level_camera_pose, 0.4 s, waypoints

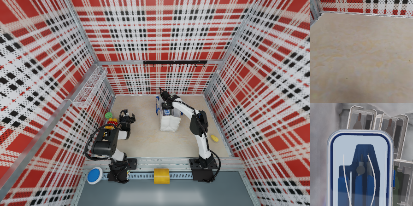R 103 762 578, -5 91 42, 99 0 13, 52. L -265 787 509, -20 32 93, 98 3 20, 91. Camera 895, -1 77 64, 100 1 0
R526690395495591542599500513052 L434697377480532593598503520091

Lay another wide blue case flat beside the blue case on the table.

R534653388488583554599506512041
